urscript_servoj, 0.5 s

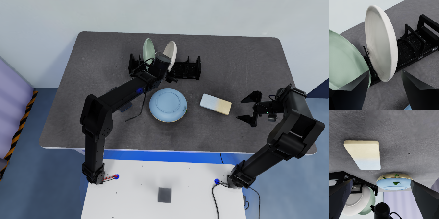R joints -29 101 71 -68 -44 77, 311 -346 112, 26 65 -71, -93 37 0, 91. L joints -34 117 94 -14 -16 5, 504 19 159, 79 -21 -58, -40 -89 -22, 49. Camera -99 11 882, 46 0 -89, 3 -100 1
servoj([-0.5112, 1.7664, 1.2476, -1.1881, -0.7746, 1.3518]) # right
rq_move(3) # right
servoj([-0.5996, 2.0480, 1.6475, -0.2373, -0.2797, 0.0849]) # left
rq_move(118) # left

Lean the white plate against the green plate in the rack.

rq_move(0) # right
servoj([-0.5725, 2.0678, 1.6987, -0.2576, -0.1289, 0.0718]) # left
